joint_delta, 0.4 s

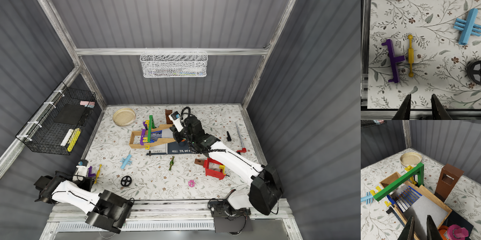R joints 37 80 62 -6 -5 -3, 340 -15 259, 64 64 -42, 70 -71 -1, 16. L joints 71 47 37 -69 27 70, 115 410 111, 49 1 -87, -3 -100 -3, 25. Camera -119 -55 894, 63 0 -78, -1 -100 -1

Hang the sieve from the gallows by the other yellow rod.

R500500500500500500499 L544543455559508548499
